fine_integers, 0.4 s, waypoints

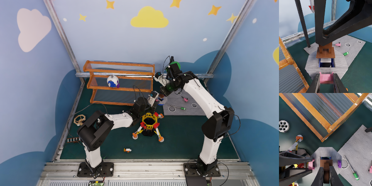R 407 -87 239, 36 33 -87, 68 -73 1, 10. L 370 -56 184, 67 -70 -25, -72 -70 1, 24. Camera -138 74 882, 64 -2 -77, 0 -100 2
40663,-8724,23863,-26782,-10633,-6980,957,37002,-5634,18423,19966,-8317,15357,2382

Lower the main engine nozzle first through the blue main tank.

40472,-8605,22831,-26599,-10637,-6933,0,36997,-5628,18396,19969,-8318,15354,976
